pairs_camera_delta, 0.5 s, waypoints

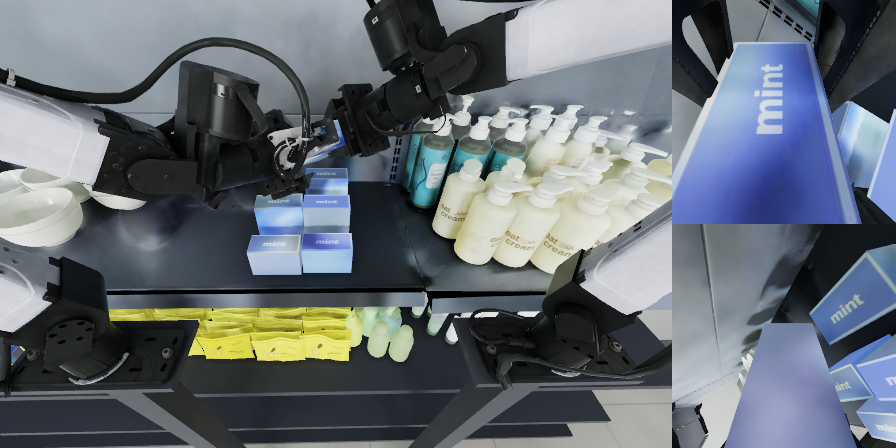R -10 -146 466, -64 11 76, 34 93 15, 40. L -63 -121 466, 44 -30 85, 33 93 15, 75. Camera 404, 1 -75 -66

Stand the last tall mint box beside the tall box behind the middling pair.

R: position x=+0 y=+1 z=+0 rotation rx=+0.0 ry=+0.0 rz=+0.0 grip=-5 | L: position x=+4 y=-15 z=-3 rotation rx=+0.7 ry=+1.1 rz=-0.6 grip=-40
